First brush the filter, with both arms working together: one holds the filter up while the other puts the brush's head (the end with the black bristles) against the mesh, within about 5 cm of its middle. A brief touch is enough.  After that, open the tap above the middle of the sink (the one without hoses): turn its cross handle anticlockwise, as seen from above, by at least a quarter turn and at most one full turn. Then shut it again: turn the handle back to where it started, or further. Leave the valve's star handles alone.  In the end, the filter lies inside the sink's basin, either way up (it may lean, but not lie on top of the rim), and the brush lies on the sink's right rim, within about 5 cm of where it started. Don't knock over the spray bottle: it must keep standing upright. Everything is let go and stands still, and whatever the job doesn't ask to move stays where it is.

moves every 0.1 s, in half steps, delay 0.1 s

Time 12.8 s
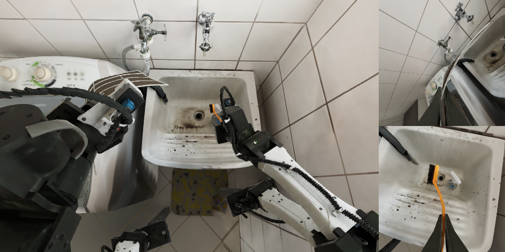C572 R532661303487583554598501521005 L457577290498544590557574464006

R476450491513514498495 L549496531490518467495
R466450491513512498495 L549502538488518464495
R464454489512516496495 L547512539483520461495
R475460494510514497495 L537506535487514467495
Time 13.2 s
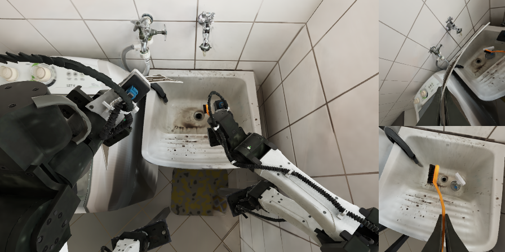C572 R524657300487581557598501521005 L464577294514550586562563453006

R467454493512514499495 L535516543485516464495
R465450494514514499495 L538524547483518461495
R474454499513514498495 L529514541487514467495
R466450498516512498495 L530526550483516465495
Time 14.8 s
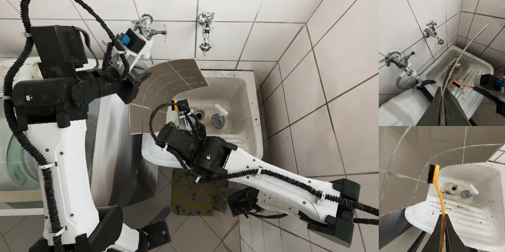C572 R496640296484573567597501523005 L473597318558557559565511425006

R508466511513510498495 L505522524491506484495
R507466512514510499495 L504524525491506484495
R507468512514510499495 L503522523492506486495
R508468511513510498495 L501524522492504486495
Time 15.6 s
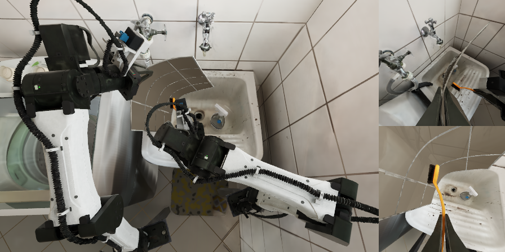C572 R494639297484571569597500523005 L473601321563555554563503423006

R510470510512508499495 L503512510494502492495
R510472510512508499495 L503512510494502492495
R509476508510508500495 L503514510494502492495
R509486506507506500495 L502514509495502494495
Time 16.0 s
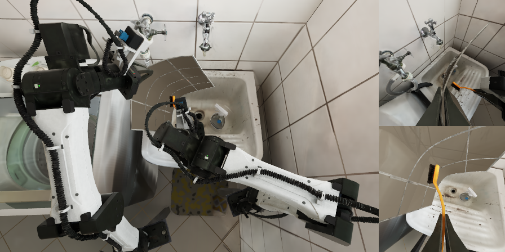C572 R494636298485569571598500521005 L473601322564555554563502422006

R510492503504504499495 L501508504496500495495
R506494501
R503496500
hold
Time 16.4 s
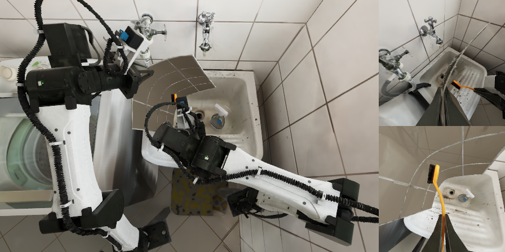C572 R496635299488568573598498519005 L473602322566554552563499422006

hold
hold
hold
hold
hold
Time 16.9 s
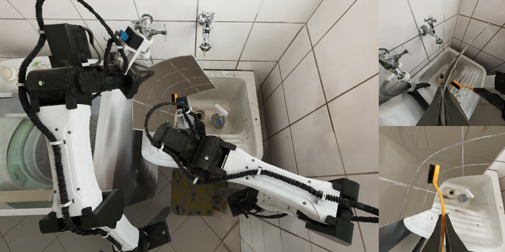C572 R496635299488568573598498519005 L473603322566555552563498422006

L500496503
L500496503
L498496501
L500496500
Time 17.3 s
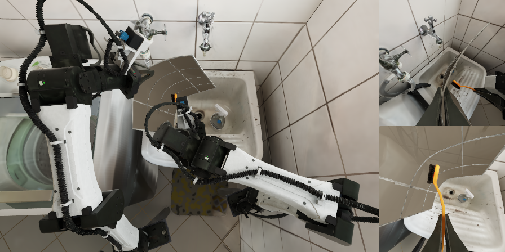C572 R496635299488568573598498519005 L473603323566554552563498422006

hold
hold
hold
hold
hold
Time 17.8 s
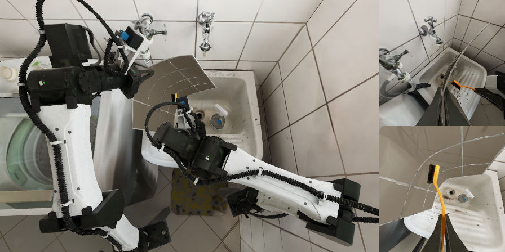C572 R496635298487567573598498519005 L473603323566554552563499422006

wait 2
R493502508
R489500518
R485500526
R479504529
R477512530
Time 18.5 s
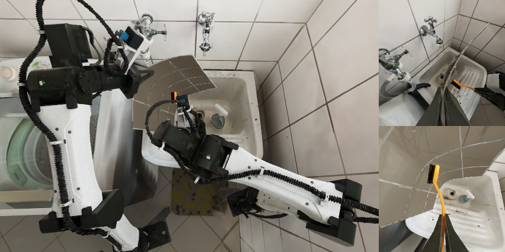C572 R495632300486566574598500518005 L473603323566554552563499422006

R478520527496498495495
R478522524496498495495
R478520524496498495495
R478518524
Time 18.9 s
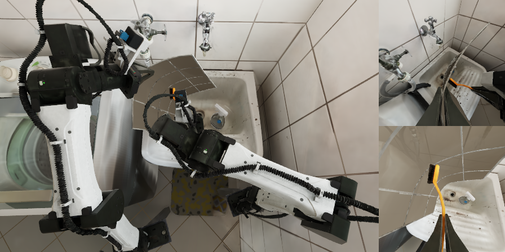C572 R494633303487566574598500518005 L473603323566554552563499422006

R478518524
R482520519
R485520514
R487520512
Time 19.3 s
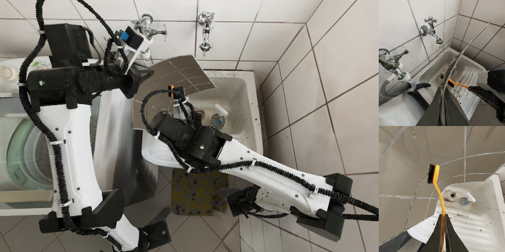C572 R493633304487566574598500518005 L473603323566554552563499422006

R488520511
R488520511
R487520510
R489518508
R492510506
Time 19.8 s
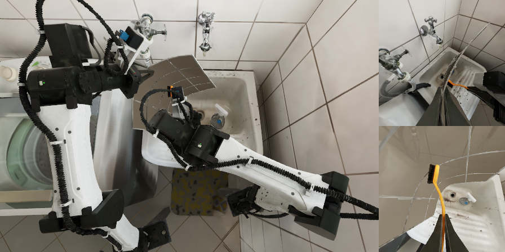C572 R492634305487567573598498518005 L473603323566554552563499422006

R495502504
R497498502 L502498496
L502498496
L502498496
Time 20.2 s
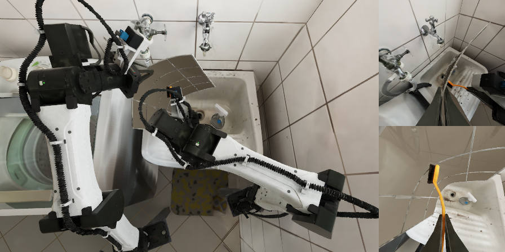C572 R491635306487568572598498519005 L473603323565555553563500423006

L502498496
R512500486 L502498496
R527502472498500501495 L502498496
R554512469493500500495 L502498496
R583524467487502500495 L502498496
R589526468486502498495
R594530479485502496495
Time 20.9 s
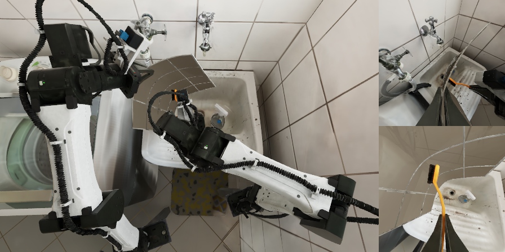C572 R499637303487570570598500518005 L473602323566554552563499422006

R595540483482500493495
R598546486481498492495
R596546487481498492495 L501500502
R592544488482496493495 L502502503
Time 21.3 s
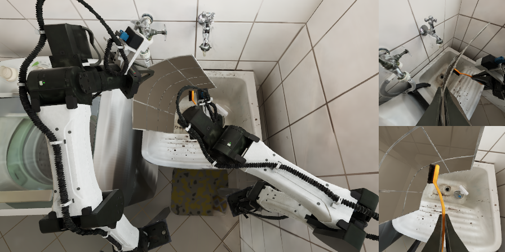C572 R511641305490574566599500515005 L473603323566554552563499422006

R588544491484496495495 L502502503
R587544492486496495495 L508520514502502503495
R582542495489494498495 L517538525
R576542498490494500495 L521552534505502506495
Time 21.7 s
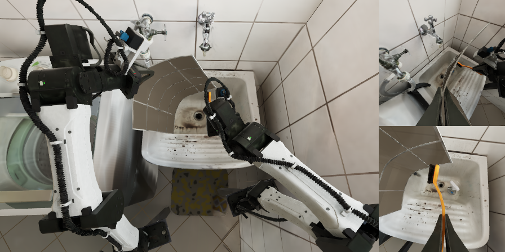C572 R528647307494579561599499511005 L473605323566555551563497422006

R573540500492494499495 L525562543508500511495
R570540502493492500495 L531562547514500515495
R568540504493492500495 L528560549516496518495
R568540504496492501495 L522558549520492520495
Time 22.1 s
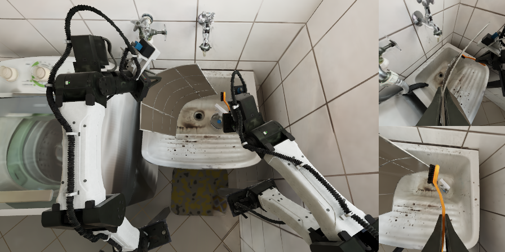C572 R541652310497581558600498508005 L477615325566558549561497421006

R563540507497492502495 L518558549521490521495
R559542508497490502495 L515558546521488521495
R558542511498490504495 L515558549521486521495
R555550513497490502495 L512560549521484521495
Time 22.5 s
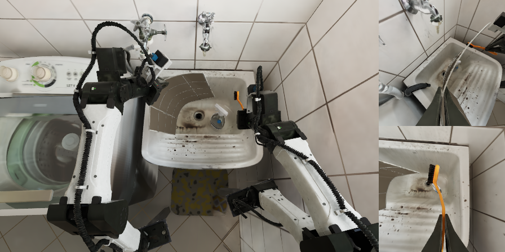C572 R556656315499582558600499504005 L481629329560562551562505422006

R552558513495492504495 L512558549520484520495
R548562514495492504495 L510558550520482520495
R548560517498492504495 L510560550517482519495
R543558517500492503495 L508566547515482519495
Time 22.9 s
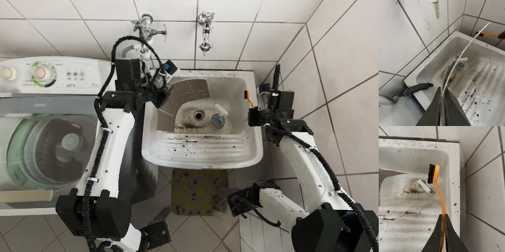C572 R567663318500583556600498503005 L483638332553564556564513424006

R540562520500492503495 L509568551513484518495
R536568521501492504495 L507582555509484516495
R533570517501494504495 L508594557504486515495
R522570513501494504495 L509618558496486515495
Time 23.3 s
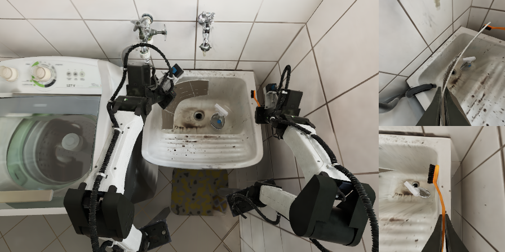C572 R577672323501583556600498502005 L485644336547564561566521428006

R510566510501492504495 L511632557491488514495
R500558507502492506495 L511618554492488513495
R494548499502494506495 L512604562493490510495
R490540493501496504495 L512588569494492509495
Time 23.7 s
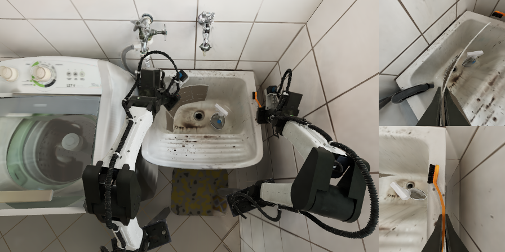C572 R581681327500583556600498503005 L487660340542570557567519428006

R486532488499496506495 L512580566495494506495
R484530485498496507495 L512596556486496505495
R483530481495496506495 L512610546476498505495
R483530478495496506495 L514614542474498505495
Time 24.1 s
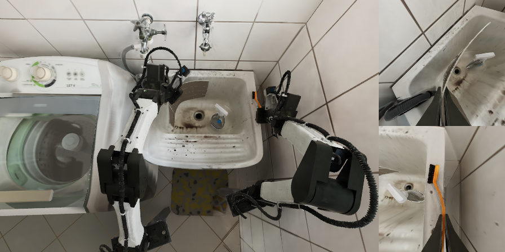C572 R582683328501581558600497503005 L488667350542571557567519428006

R482528476493496508495 L515612529472500503495
R482526476493496508495 L511604517477500503495
R482524476493496508495 L511592512480500503495
R482524476493496508495 L509582508481500502495
